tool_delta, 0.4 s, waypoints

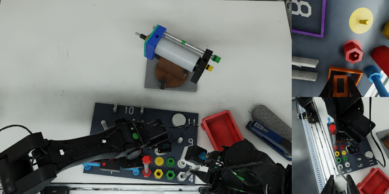R 125 718 88, -62 75 24, 37 0 93, 18. L -34 959 157, 1 100 0, 10 0 -99, 20. Camera 990, 1 94 34, 100 -1 0

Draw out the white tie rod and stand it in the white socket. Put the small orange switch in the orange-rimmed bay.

R498500504500501499482 L500500501500500500480
